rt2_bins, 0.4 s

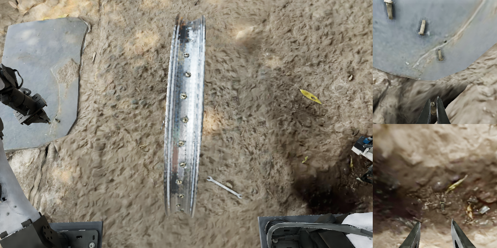R 166 -563 77, 5 8 -100, 64 -77 -4, 38. L 406 489 -23, -8 -17 -98, 65 -76 8, 7. Camera 60 -1 870, 33 -2 -94, -3 -100 1

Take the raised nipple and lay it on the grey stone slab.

0 125 120 105 121 131 133 148 133 137 106 137 126 132 255
